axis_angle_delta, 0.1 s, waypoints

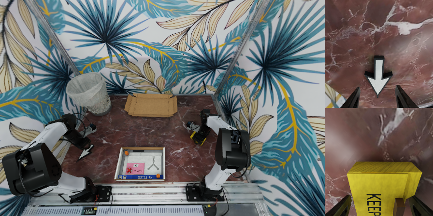R 313 -334 21, 0 0 -100, 75 -66 0, 86. L 246 406 67, -1 0 -100, -49 -87 0, 51. Camera -38 -64 798, 62 -1 -78, -1 -100 1

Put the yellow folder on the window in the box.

right position: 0.1 0.1 -0.1; rotation: -0.89 0.39 0.24 0.4; gripper: 7.2
left position: 0.1 0.0 0.0; rotation: 0.51 -0.84 0.16 0.3; gripper: 5.1
